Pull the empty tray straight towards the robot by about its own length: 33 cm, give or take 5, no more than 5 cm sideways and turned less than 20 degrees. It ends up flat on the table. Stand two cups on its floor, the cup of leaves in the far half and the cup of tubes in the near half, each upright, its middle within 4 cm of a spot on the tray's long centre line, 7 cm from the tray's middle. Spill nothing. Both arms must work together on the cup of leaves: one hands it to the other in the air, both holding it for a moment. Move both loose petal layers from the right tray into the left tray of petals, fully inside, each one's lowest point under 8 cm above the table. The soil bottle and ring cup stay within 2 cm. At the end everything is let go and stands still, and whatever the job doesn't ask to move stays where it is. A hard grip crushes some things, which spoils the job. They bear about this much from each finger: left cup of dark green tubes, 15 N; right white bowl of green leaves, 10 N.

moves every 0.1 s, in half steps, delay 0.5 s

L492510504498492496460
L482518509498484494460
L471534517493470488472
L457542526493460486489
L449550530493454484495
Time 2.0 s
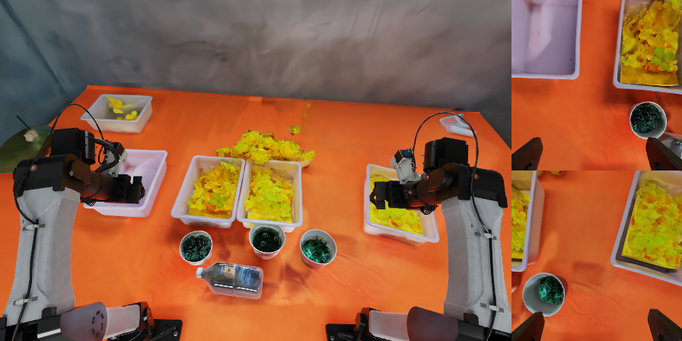C549 R594633339501588547600500498092 L415633344503587549600499496092

L445554529493452484500
L443554527493454484500
L443554527493456486500
L449550524493456486500
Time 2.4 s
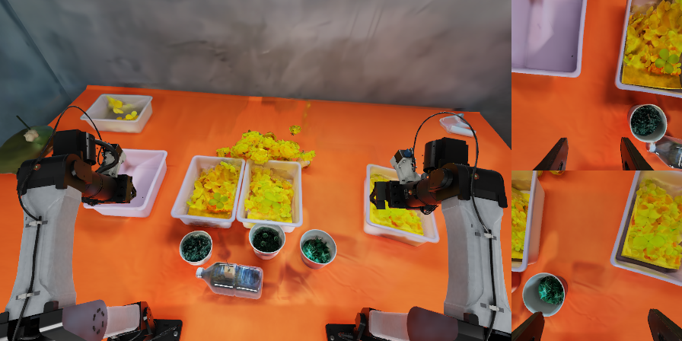C549 R594633339501588547600500498092 L413636345502588547600496504046

L455544522491456484500
L459538518493454484500
L459534520493450484500
L459530520495448486500
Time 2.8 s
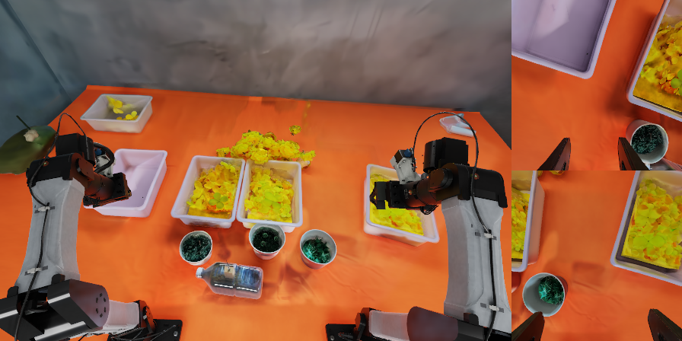C549 R594633339501588547600500498092 L405645350499590543596489526043

L457530522493448486500
L453528524495446486500
L449524528497446488500
L447520532500446490500
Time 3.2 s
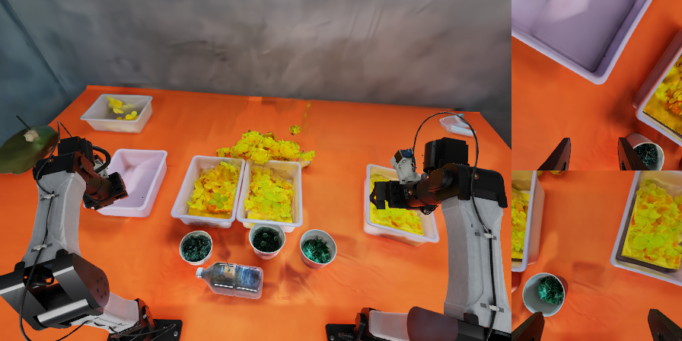C549 R594633339501588547600500498092 L399653353498593537587483547043

L448518534500446490500
L448520534500446490500
L446522535500446490500
L444524535500446490500
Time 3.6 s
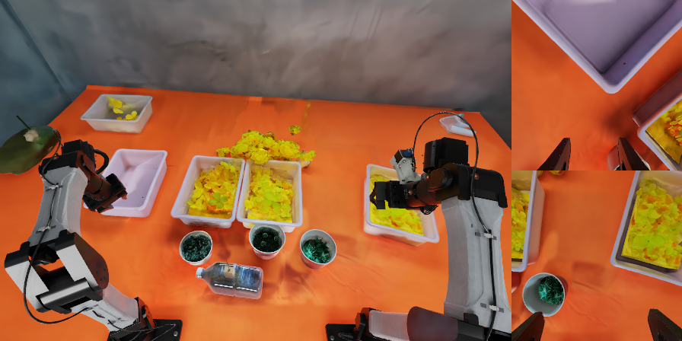C549 R594633339501588547600500498092 L394662355498596529571481568043

L445522533500450490500
L457512528502462494500
L463506526502466496500
L467502526502470496500
